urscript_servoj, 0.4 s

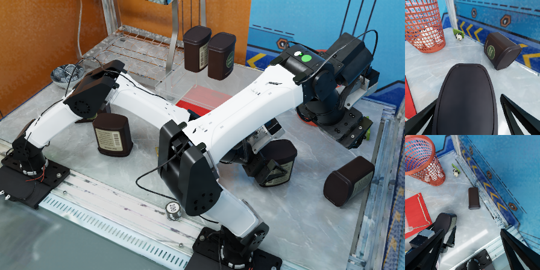R joints -32 59 76 -72 -1 -1, 207 -427 282, 51 -30 -81, -50 -86 0, 94. L joints -73 139 106 1 -22 -15, 256 -298 86, 60 -64 -49, -72 -69 2, 94. Camera -437 -434 807, 66 32 -68, 44 -90 0
servoj([-0.5557, 1.0225, 1.3308, -1.2540, -0.0216, -0.0225]) # right
rq_move(2) # right
servoj([-1.2732, 2.4246, 1.8471, 0.0228, -0.3923, -0.2686]) # left
rq_move(2) # left

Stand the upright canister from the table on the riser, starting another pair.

servoj([-0.5620, 1.0230, 1.3229, -1.2547, -0.0373, -0.0307]) # right
rq_move(0) # right
servoj([-1.2630, 2.4277, 1.8484, 0.0214, -0.3751, -0.2449]) # left
rq_move(1) # left
